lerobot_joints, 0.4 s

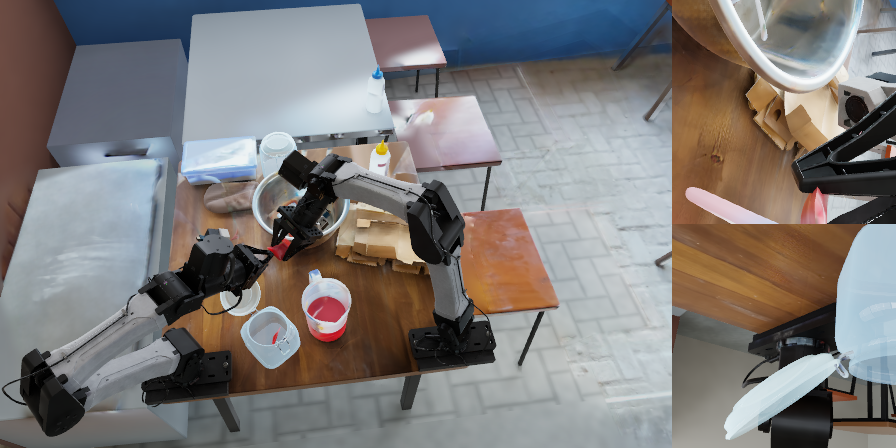R joints 47 110 95 -61 -43 104, 196 70 183, -37 60 -71, -80 -60 -9, 39. L joints -51 37 31 -27 -1 -82, 170 106 192, 55 -64 -54, 23 -51 83, 30. Camera -376 18 1111, 56 -7 -83, -12 -99 0
{"right_j1.pos": 47.0, "right_j2.pos": 109.5, "right_j3.pos": 95.3, "right_j4.pos": -60.9, "right_j5.pos": -43.1, "right_j6.pos": 103.7, "right_grip.pos": 42, "left_j1.pos": -51.1, "left_j2.pos": 37.3, "left_j3.pos": 31.3, "left_j4.pos": -26.7, "left_j5.pos": -1.2, "left_j6.pos": -81.9, "left_grip.pos": 32}

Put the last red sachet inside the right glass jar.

{"right_j1.pos": 47.0, "right_j2.pos": 109.5, "right_j3.pos": 95.3, "right_j4.pos": -60.9, "right_j5.pos": -43.1, "right_j6.pos": 103.7, "right_grip.pos": 38, "left_j1.pos": -50.3, "left_j2.pos": 43.9, "left_j3.pos": 29.7, "left_j4.pos": -16.4, "left_j5.pos": 0.3, "left_j6.pos": -80.7, "left_grip.pos": 32}
